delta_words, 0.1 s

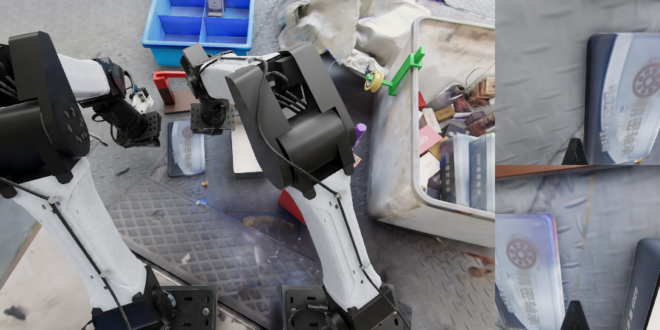R -95 603 349, -18 98 8, 98 18 8, 0. L -238 617 323, 20 98 3, 97 -21 12, 0. Camera 659, 0 92 39, 100 0 0

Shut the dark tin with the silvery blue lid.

R left 8 down 12 near 13 tipnear 5 ccw 2 tipleft 1 L right 0
